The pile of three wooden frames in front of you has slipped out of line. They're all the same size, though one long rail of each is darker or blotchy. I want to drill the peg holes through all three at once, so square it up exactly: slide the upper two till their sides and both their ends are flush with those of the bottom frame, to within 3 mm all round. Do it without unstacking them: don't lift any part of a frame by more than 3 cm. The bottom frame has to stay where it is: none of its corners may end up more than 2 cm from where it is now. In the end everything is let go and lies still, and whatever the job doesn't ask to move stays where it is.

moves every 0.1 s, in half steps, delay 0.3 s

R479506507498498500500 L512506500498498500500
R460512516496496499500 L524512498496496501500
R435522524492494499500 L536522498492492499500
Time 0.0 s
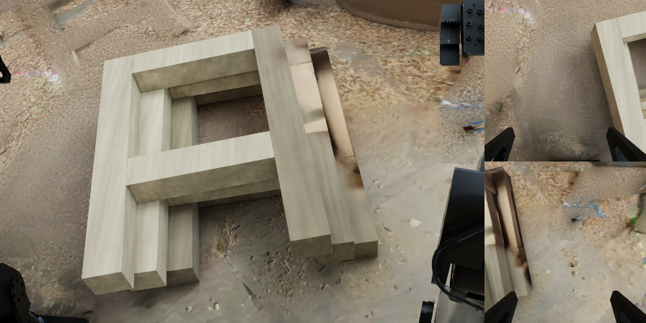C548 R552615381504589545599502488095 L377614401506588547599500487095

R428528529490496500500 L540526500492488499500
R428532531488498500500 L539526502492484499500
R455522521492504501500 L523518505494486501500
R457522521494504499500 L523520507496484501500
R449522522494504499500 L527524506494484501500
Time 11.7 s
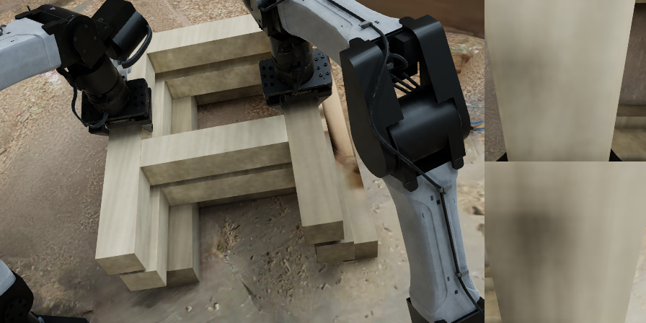C548 R492656411500598520600498509053 L424655406499597523600500508055

R503534495490500502490 L505526495488500504490
R501534494490500504490 L503526493488500504490
R499534492490498504490 L503526491488498504490
R499534492490498502490 L500526490488498504490
R499534492490498502490 L500526490488498504490
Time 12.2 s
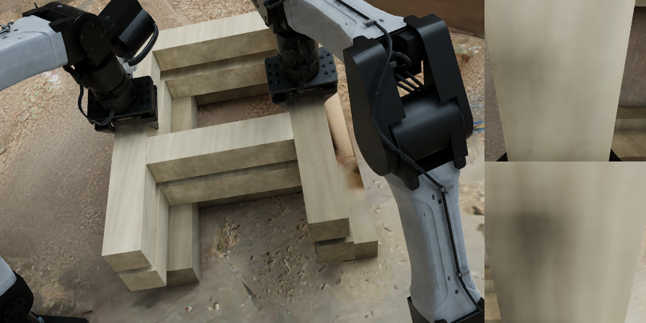C548 R494656412500598521600498509053 L426655407499597523600499508055

R498534490488498502490 L500526488488498504490
R498534490490498502490 L500526488488498504490
R496532490490498504490 L498524488488498504490
R495526491490498504490 L496518488490498504490
R493516495494498501490 L494510489492498503490
R493506497 L493502491
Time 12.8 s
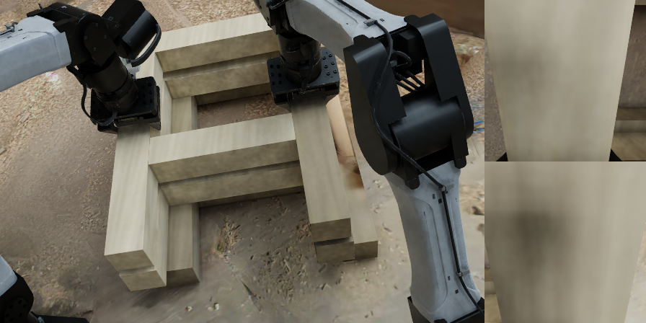C548 R495658412500598520600498508053 L426657408499598522600499507055

R496500499 L493500493
L495498495
L495498495
L495498495
L495498497
L495498497
L497498496
L497498496
L497498496
L497498496
L498498498
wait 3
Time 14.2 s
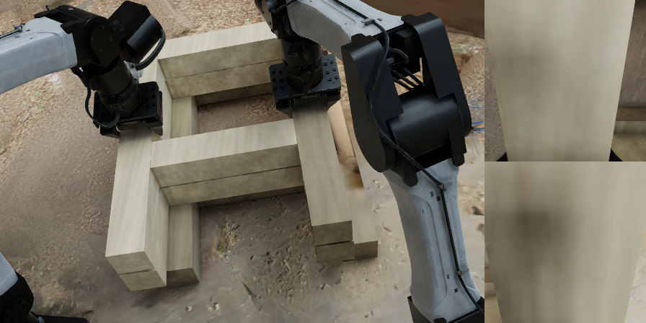C548 R495661412499599517600500509053 L426659407498598519600501508055

hold
R504498499
R504500499 L502498498
R506500501502500500490 L502500500
R506502501 L502500500502500500490
R506502501
R506502501
R506502501
R506502501
R506502499
R504502499
R504502499
R506500499
R506500499
R506498499
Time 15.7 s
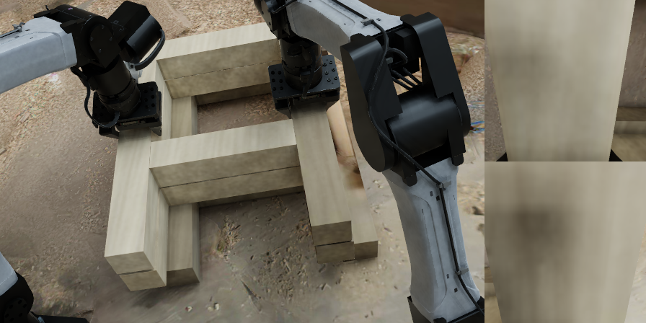C548 R494661412498599516600500509053 L426658407497598519600501508055

R506498499
R506498499
R506500499
R506498499
R504500499
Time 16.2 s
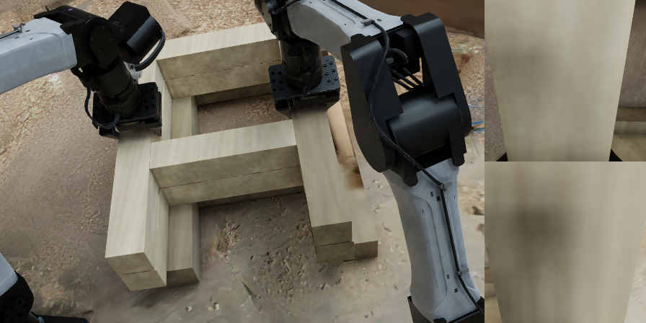C548 R494661412498599517600500509053 L426659406497598519600501508055

R504502499 L502502500
R506504499
R504506499
R506508499 L500504498
R508512499495500497490 L502504498
R510516496495502495490 L504506497498502500490
R512518496493502495490 L504506497496504501490
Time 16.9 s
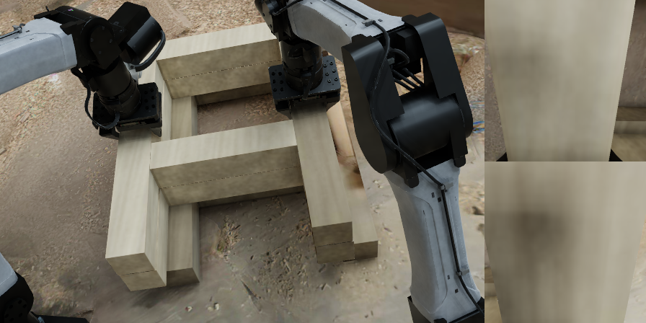C548 R494661412498598517600501509053 L426659406497598519600501508055

R512518496493502495490 L504506497
R512518496493502495490 L504506497
R509518495493500495490 L504506497
R509518495493500495490 L502506500
R507518495493500495490 L502506500
R507518495493500495490 L504506497
R505512495495500497490 L504504499498502500490
R502506498 L502502502
R500504500498500498490 L500500502
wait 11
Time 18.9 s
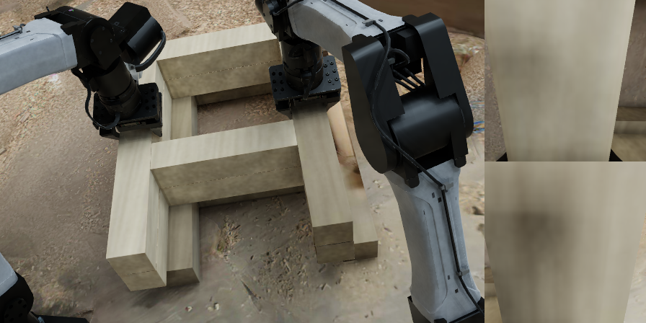C548 R494661412498598517600500510053 L426659406497598519600501508055

hold
R502502500500500500523 L500500500502502500521
R502502500500500500523 L500500500502502500521
R502504500500500498517 L502502500500500498516
R505514493 L508504497
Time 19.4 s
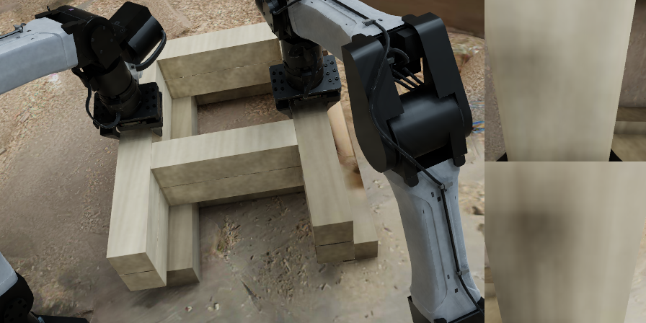C548 R494661412498599517600501510056 L426659406497598519600501508057

R507516493 L510504496499498494500
R509516493 L510504496499500494500
R507516493499502496500 L510512500501498494500
R505514495 L510518502501498494500
R502506502506502497500 L509522503503498493500
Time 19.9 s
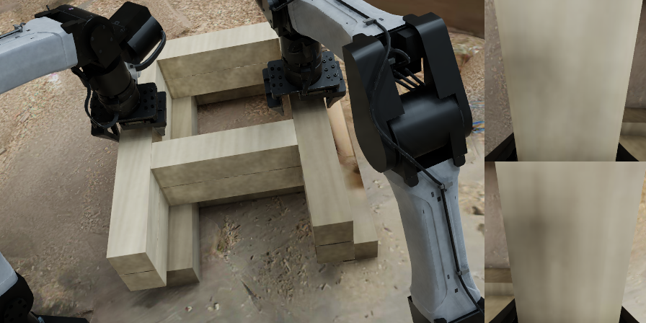C548 R494659413496598518600502510075 L425658407495598519600504507075

R502494510508502499500 L506520501501498494500
R499498508508502499500 L506520501
R499502506506502499500 L506518501
R501504504 L502518500
R499502504504502499493 L502518498500498498493
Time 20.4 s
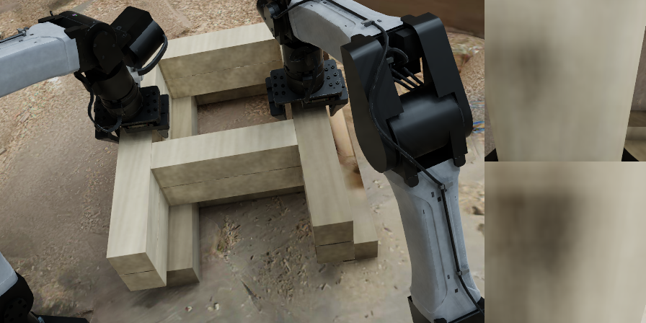C548 R495663411498599516600500510075 L426661407496598520600502507075

R499500504504500499493 L502516498500498498493
L502512498
L499510496
L499510496
L499510496
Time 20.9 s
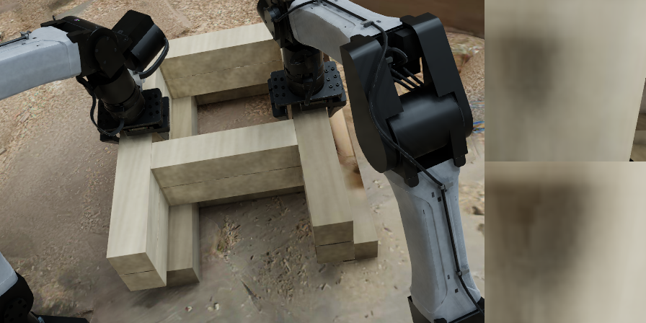C548 R495664412498598517600500509069 L426662408497598521600501507069

L499508496
L499506496
R498496500
R498496498
hold
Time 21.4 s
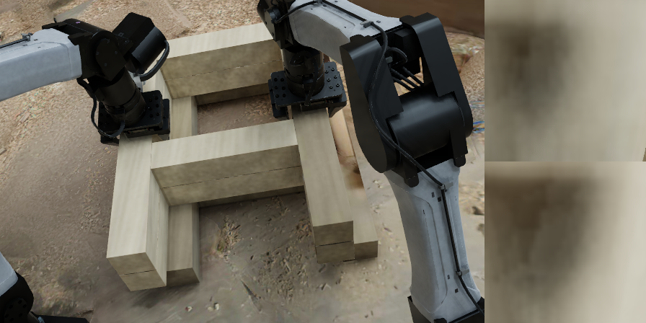C548 R495664412499598518600500509069 L426663407497598521600501508069

hold
hold
hold
R500502500500502500491 L500498500500500500491
R500502500500502500491 L500498500500500500491
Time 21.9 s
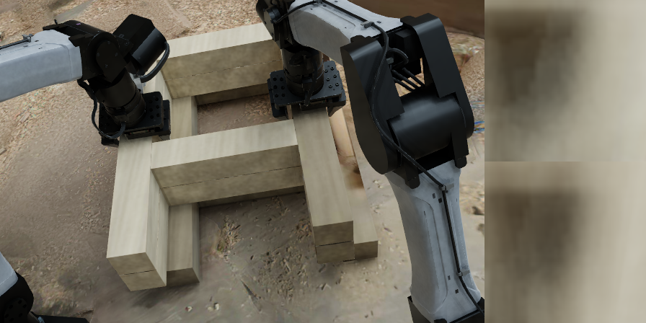C548 R495664412499598519600499510069 L426664407498598521600500508069

R500502500500502500488 L500500500500500500489
R500502500500500500493 L498500500500500500493
R500500500500500500483 L498500500500500502482
R500500502500500500486 L500500500500504502484
R499490506504500501487 L503494504504504499485
R496478513509500503487 L504484510506504499485
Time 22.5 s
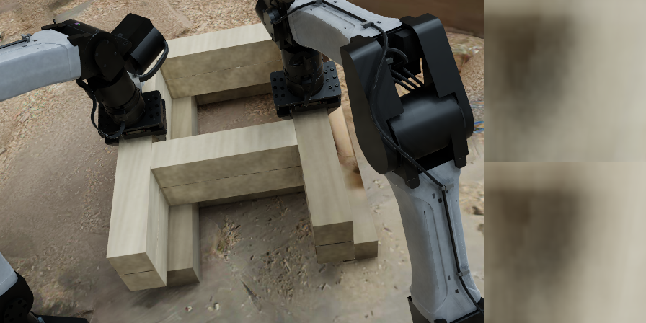C548 R495664412499598519600499509054 L426664407498598521599499510056

R496472515511500504487 L506480513508504499485
R495468519513500504490 L506476515510504496490
R495468519513500504490 L506476515510502496490
R493468517513500504490 L508476515510504496490
R493468519513500504490 L508476515510504496490
R493468519513500504490 L508476515510504496490
R493468517513500504490 L508476515510504496490
R493468517513500504490 L508476515510504496490
R493468517513500504490 L508476515510502496490
R493468517513500504490 L508478515510502496490
R493470517511500504490 L508478515510502496490
R493470517511500504490 L506478515510502496490
R493470517511500504490 L506478515510502496490
R493470517511500504490 L506478515510502496490
R493470517511500504490 L506480515510502496490
R493472517511500504490 L506480513510502496490
R496476513509500503490 L504482512508502499490
R500482510506500501490 L502486510506502501490
R501484508506500499490 L499488508
R499486506 L501488506504500501490
R501488506504500499490 L501490504
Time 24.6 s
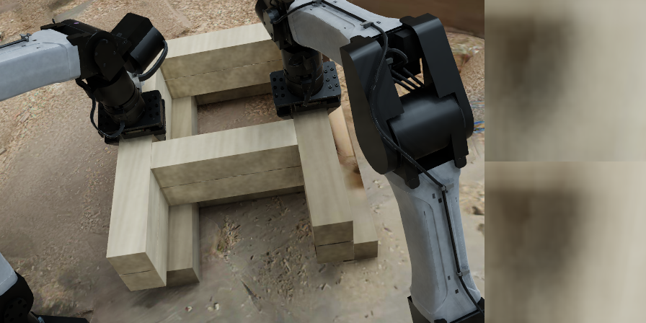C548 R495664412499598519600499509054 L426664407499598521600499509055

R501488506 L501490504
R501488506 L501490504
R501488506 L501490504
R501488506 L501490504
R501488506 L501490504
R501488506 L501490504
R501490506 L499492504
R501492506 L499494504
R499494504 L499494504
R501494504 L499494504
R499494504 L499494504
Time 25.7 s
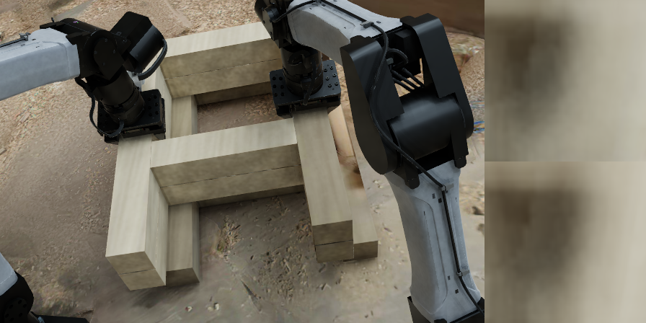C548 R495663412499598519600499509053 L426663407499598521600499508055

R501494504 L499494504
R503494506 L503494506
R507496509 L505494507
R516496514 L514494512
R525498516 L523496515
R535500519 L531500519500500502490
R539506518498500500490 L538508522
R534510513 L533514515
R530512512 L528516512
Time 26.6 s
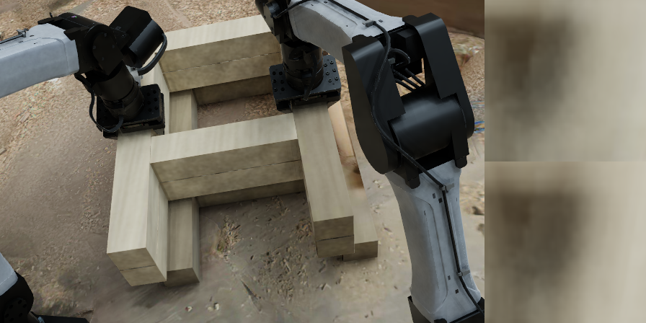C548 R495661413498598521600499510053 L426661408498597523600500509055

R524514508494498499490 L522516509
R522514509494498501490 L518516509
R522516511494498501490 L520518509
R520522511494498501490 L518522509494498501490
R513524508492498501490 L513522506494498501490
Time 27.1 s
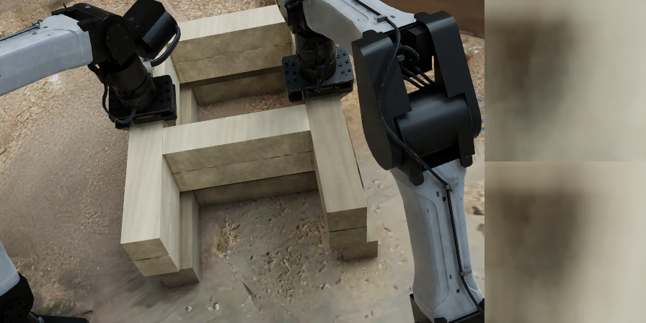C548 R500659416499597522600499509053 L432659412498597524600500508055

R511524506492496501490 L509524505492498501490
R507526507492496501490 L507524503492498503490
R507530505492496503490 L506526501492498503490
R505532505492496503490 L504530501492496503490
R503536504492496503490 L500532500492496503490
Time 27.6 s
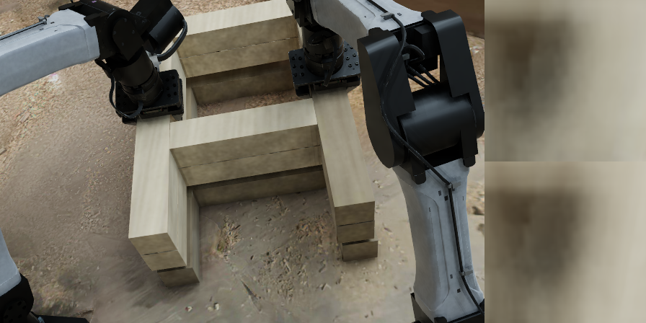C548 R503658418500597523600498508053 L435658414499597525600499508055

R501538504490496504490 L500534500492496503490
R501538504490496504490 L500534500492498503490
R501540504490496504490 L500536500492498503490
R501540504490496504490 L500536500492498503490
R501540504490496504490 L500534500492498503490
R501538504492496503490 L500534500492498503490
R501538504492496503490 L500534500492498503490
R500536502492496503490 L498530500492498503490
R498526500494498503490 L496522499494498503490
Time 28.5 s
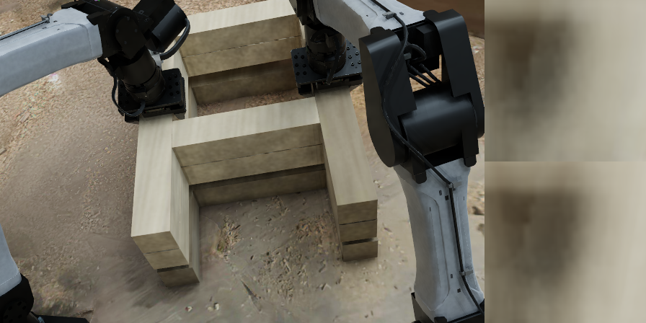C548 R504658418500597523600498508053 L436658414499597525600499508055

R495514495 L493512497
R495504493 L491502497
R497502494 L491502497
R499502494 L491502497
R499502496 L493502497
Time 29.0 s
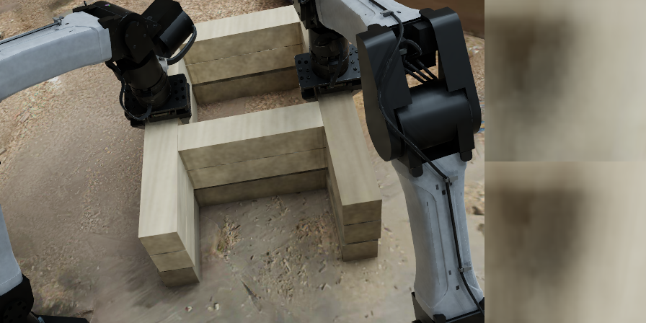C548 R505662419499598520600499509053 L437662414499598522600499509055

R501500496 L493502497
R501500496 L495502497
R501500496 L495502497
R501500496 L497502496
R499500496496502499490 L500504498496500501490
R499500496 L500504498
R499502496 L502504498
R499502496 L504506497
R499502496 L502506498
R499502496 L502506498
R499502496 L502506498
R499502496 L502506498
R499502496 L500504498
L500504500
hold
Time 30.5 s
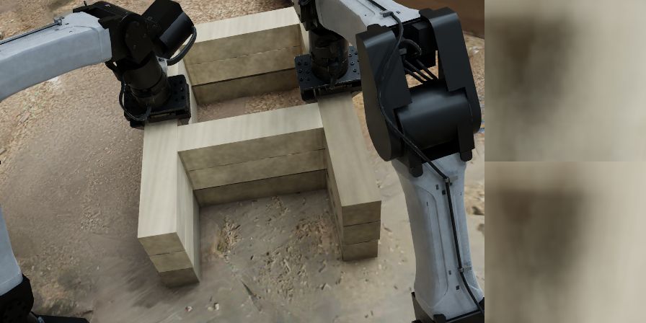C548 R505663419499598519600500509053 L436663414498598521600500508055

R496500503
R497498505
R497498505
R497498505
R499498504
hold
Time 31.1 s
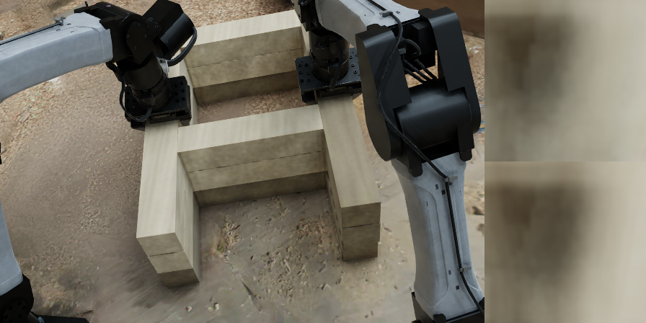C548 R505664418499598518600499509053 L436663414499598520600500508055

hold
hold
L498498500
R498498502 L496498501
R498498502502498500490 L494498499
R498500502 L494498499
L494500499
L494498499
L494498499
L494498499
L494498499
L496500499
L496498499
L496498499
L496500499
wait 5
R499500504 L496500499
R499500504 L494500501
R497500505 L494500499
R496500503 L494498499
L494498499
L494498499
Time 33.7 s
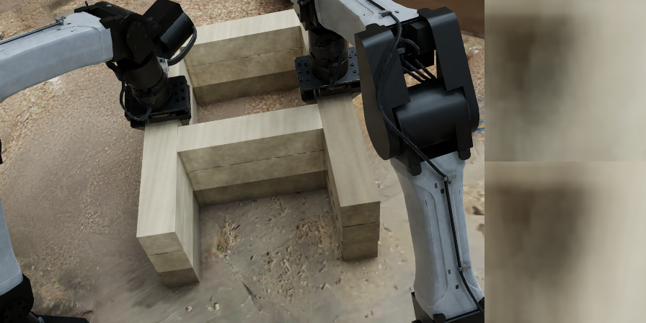C548 R505664419499598518600499509054 L436663414499598520600500508055

L494498499
L494498499
L494498499
L496498499
L496500499
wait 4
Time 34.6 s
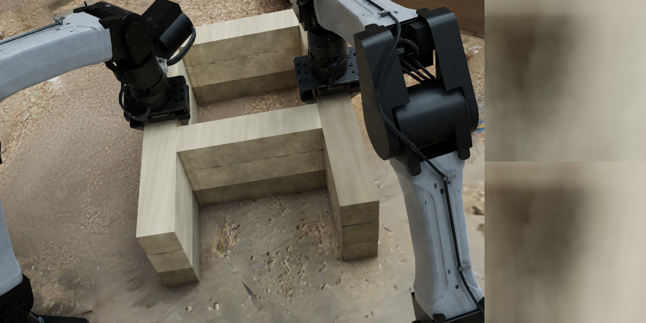C548 R504664419499598518600499509054 L436663414498598520600500508055

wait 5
R502502500
R502506500 L500502500
R502510500 L500506500
R504516497496500501490 L500508498
R505524493492500499490 L501512496498502500490
R506530489490500498490 L501516494496502499490
R508538485486500498490 L503520491494502499490
R511544480483500497490 L502522490492502499490
R510548476481500497490 L502526488490502500490
R510548476481500497490 L502526488490502500490
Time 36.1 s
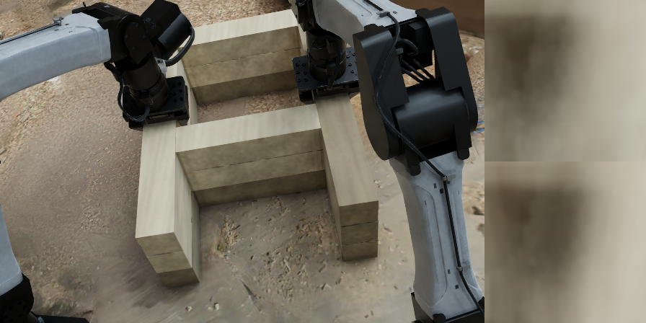C548 R504664419499598518600500510053 L435663414498598520600500508055

R510548476481500497490 L504526487490502500490
R510548476481500497490 L504526487490502500490
R510548476481500497490 L502526488490502500490
R510548476481500497490 L502526488490502500490
R510546476481500497490 L502526488490502500490
R510546476481500497490 L502524488490502500490
R511544478481500497490 L502524488490502500490
R508544476483500497490 L502524488492502499490
R507544477483498497490 L502524488492502499490
R505536481485498496490 L502520490492502499490
R505530483487498496490 L503516491494502501490
R504526485490498498490 L503514493494502501490
R504520487491498497490 L501512494
R503514491493498497490 L501508496496502501490
R503510493496498499490 L502506498
R503510493 L501506496
R503510493 L501506496
R503510493 L502506498
R503512493 L502506498
R503510493 L501506496
R503510493 L502506498
R501510494 L501506496
R501510494 L501506496
R500494502502500500490 L504498501500500498490
R497480509508500501490 L507492507504500497490
R497480509508500501490 L507492507
R498468514512500502490 L512486510505500495490
R497456519517502503490 L514478512509500493490
R497456519517502503490 L514478512509500493490
R497456519515500504490 L514478512509500493490
R495456519515500504490 L514478512509500493490
R495456519515500504490 L514478512509500493490
R497456519515500504490 L514480512509500493490
R497456519517500503490 L514480512507500493490
R497456519515500504490 L514480512507500493490
R497458517515500504490 L512480512507500493490
R497458517515500504490 L512480512507500493490
R497458517515500504490 L512482512507500493490
R497460517515500504490 L512482512507500495490
R495460517515500504490 L512482512507500495490
R497460517515500504490 L512482512507500495490
R495462517515500504490 L512482512507500495490
R498470512510500502490 L508484511506500497490
R500476510508500501490 L504486510
R499480508506500501490 L502488510504500499490
R499486504 L501492506
R500490500502500502490 L503494504502502500490
R500492500 L502496502
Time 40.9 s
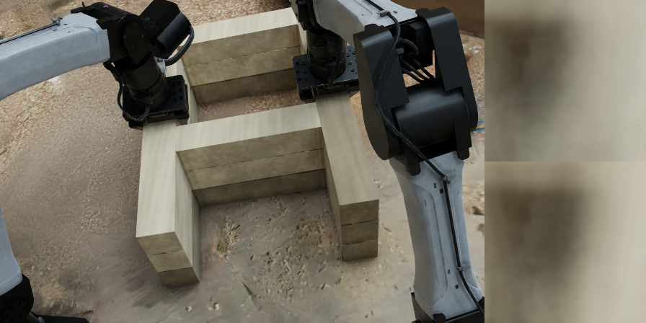C548 R504663419499598519600499510053 L436663414499598521600499509055

R500494498500500500490 L502496502500502502490
R502496498 L502498500
R501498496 L500500500
R501500496 L498500500498502502490
R501502496498500500490 L498502500
R501504494
R501504494 L500504498
R501504494
R503504493
R503504493
R503504493
R503504493
R503504493
R503504493
R503504493
R503504493
R501504494
R501504494
R503504493
R503502493
R503502493
R503504493
R503504493
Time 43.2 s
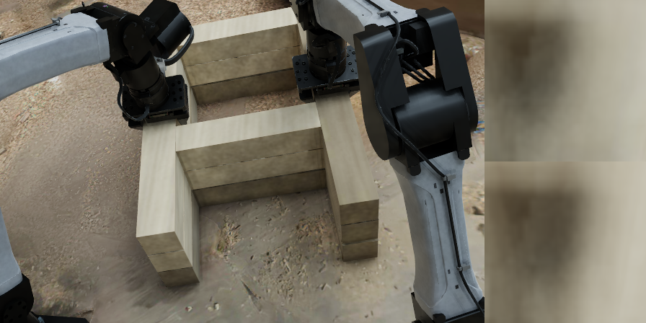C548 R504663419498598519599500510053 L435663414498598521600500509055

R501502496 L502502500
R501500496496502499490 L506500499
R501500496 L506500501
L506502501
L504502499
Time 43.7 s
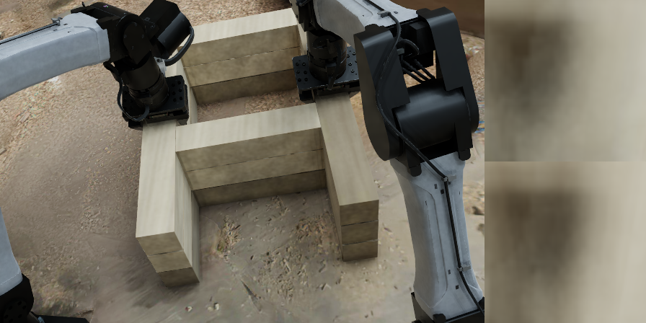C548 R504664419498598519599500510053 L435663414498598521600500509055

L504502499
L504502499
L504502499
L504502499
L504502499
hold
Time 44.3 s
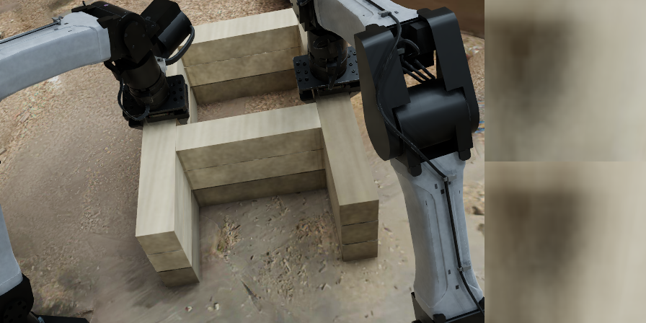C548 R504664419498598519600500510053 L436663414498598521600500508055

hold
R498504502
R498506502
R498506502 L498502502
R499506504 L498504502
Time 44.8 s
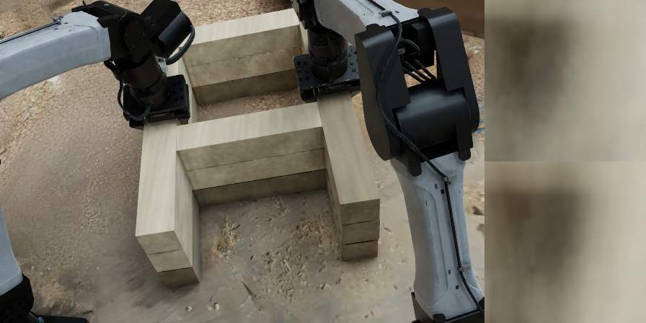C548 R504663419499598518600499509053 L436663414499598520600499508055

R499506504 L498502502
R499506504 L498502502
R497506505 L498502502
R497506505 L498502502
R498504502
R498504502
hold
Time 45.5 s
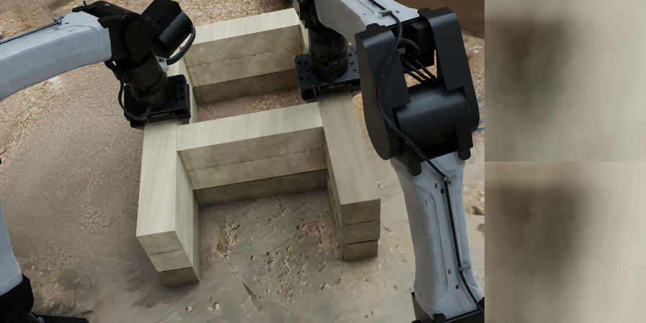C548 R505663419499598518600499509053 L436663414499598520600499508055

hold
L496500499
R498502500 L494500499
L494500499
R498502500 L496502499
L496502499
L496502499
L495502497
L495502497
L495502497
L495502497
L495502497
R500502498 L495502497
L495502497
L495502497
L495502497
L495502497
R500502498 L495502497
R500502498 L495502497
L495502497
L495502497
L497500496
L497500496
L497500496
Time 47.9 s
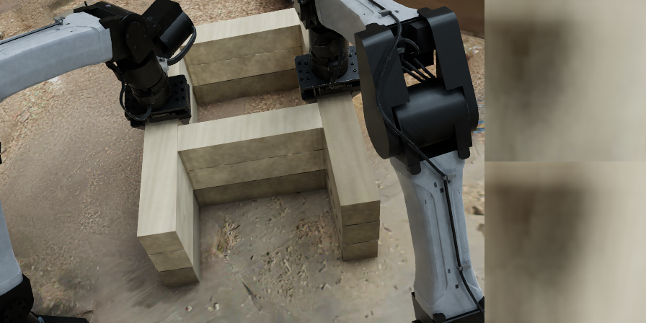C548 R505664419499598518600500509053 L436663415499598521600500508055

L497500496
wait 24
R502506498 L498504498498498500490
R501512496498500500490 L499510496496498501490
R503518491494500499490 L499514494494498501490
R504526487490500500490 L498520490492498499490
R503528483488498498490 L498522488490498500490
R505532479486498498490 L498526486488498500490
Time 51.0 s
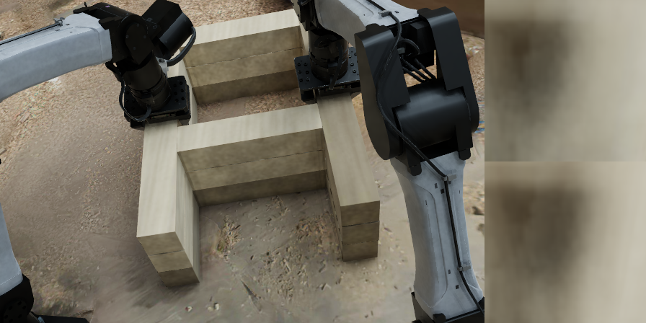C548 R504664419499598518600500509053 L436663414499598521600500508055

R505532481486498498490 L498526486488498500490
R505532481486498498490 L498526486488498500490
R505532481486498498490 L498526486488498500490
R505532481486498498490 L498524486488498500490
R505532481486498498490 L498524486488498500490
R503532481486498498490 L498524488488498500490
R503532481486498498490 L498524488490498500490
R503530481486500498490 L500524486490498500490
R502518488492500499490 L501514492494498501490
R501506496498500500490 L501504496498500500490
R501506496 L499504496
R501506496 L499504496
R501506496 L499504496
R501506496 L500504498
R501506496 L499504496
R501506496 L500504498
R501506496 L500504498
R501506496 L500504498
R501506496 L499504496
R501506496 L499504496
R499506496 L499504496
R499506496 L500504498
R499506496 L499504496
R499506496 L499504496
R499506496 L500504498
R499506496 L499504496
R501506496 L500504498
R501506496 L500504498
R499506496 L500504498
R499504496 L500504498
R501504496 L500504498
R501506496 L500504498
R501504496 L500504498
R501504496 L500504498
R501504496 L500504498
R500496498498500500514 L500502498498500500514
R500488500500500500506
R500488502500500500539 L500502498500500500538
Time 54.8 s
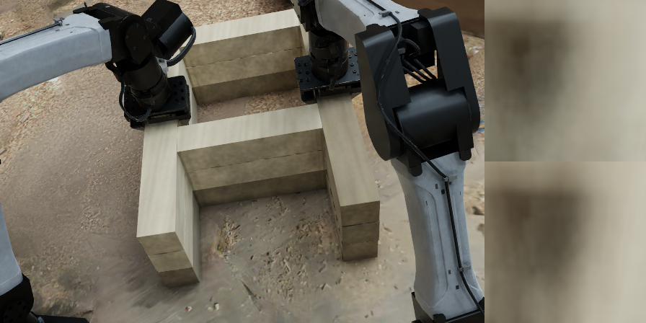C548 R504664419498598519600500509053 L436663414499598521600500508055

R499488504500500500532 L505502495497502496527
R499486506502500500519 L507504495495502497514
R497486509 L507504495
R498486510 L507504493
R498486510 L507504495
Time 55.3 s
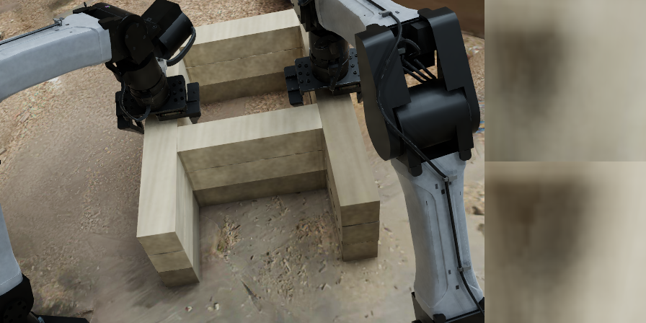C548 R505664418499598517600500509093 L435663415497597523600501509094

R497476509 L505490493
R496468503 L503476491
R497454496 L501454492
R498444490 L503434495
R498430490 L503414495
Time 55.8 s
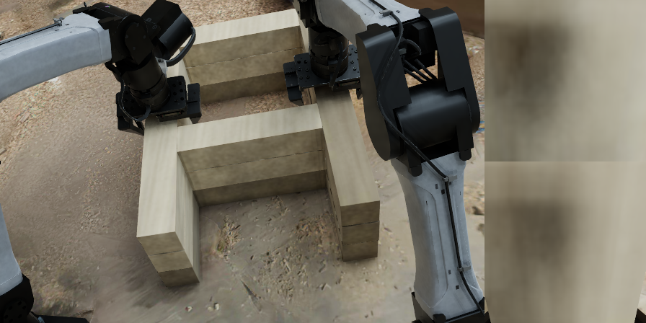C548 R504662419498598519600500509094 L435663414498598521600501508094

R498420490 L501406494
R500416488504500499500 L497400492506500499500
R500422488506500497500 L494400489508500501500
R502462484 L492438487505500503500
R502480486 L492464489
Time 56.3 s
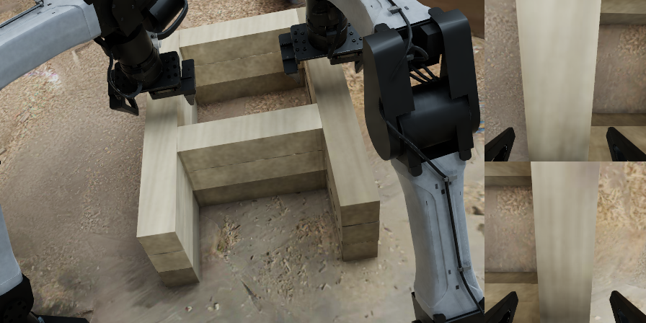C548 R504646420497597524600501509094 L437649415500597523600498508094

R500500490 L491490491501498506500
R501506492 L493498497501498506500
R499504496 L496496501
R498504498 L498496502
R498504498 L500496502
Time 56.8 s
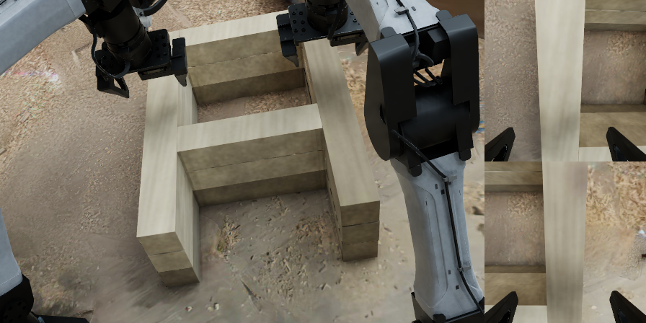C548 R504639419497597525600500509094 L436639414501597525600497508094

L501496504
L501496504
L501496504
hold
hold
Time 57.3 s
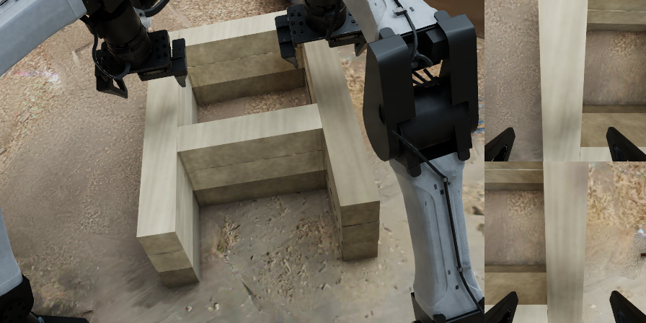C548 R504639418498597525600499510094 L436639414499597526600499508094

hold
hold
hold
hold
hold
